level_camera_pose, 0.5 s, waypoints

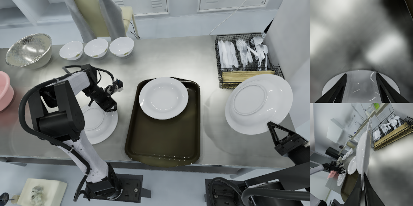R 290 522 198, -33 19 92, 67 73 9, 4. L -311 692 409, 12 99 9, 68 -1 -73, 62. Camera 713, -11 86 50, 99 13 0
R573630300467519592567573509004 L422673352512599509568499427062

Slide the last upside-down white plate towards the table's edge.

R563625310446520582584524549000 L415670347510599511567502426062
